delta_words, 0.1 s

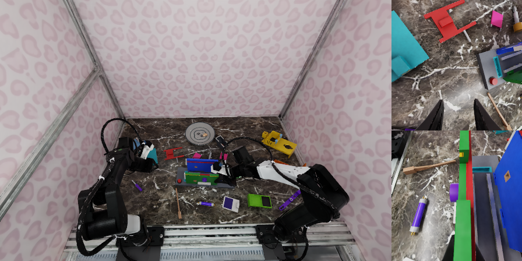R 100 797 368, -75 66 -3, 2 6 100, 10. L -218 763 423, 44 84 32, 89 -35 -29, 39. Camera 874, 0 75 66, 100 0 0

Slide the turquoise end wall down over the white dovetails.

R right 2 down 5 near 4 tipnear 1 ccw 1 tipright 1 close 10 L left 53 down 29 away 47 tipaway 1 ccw 23 tipleft 15 open 1
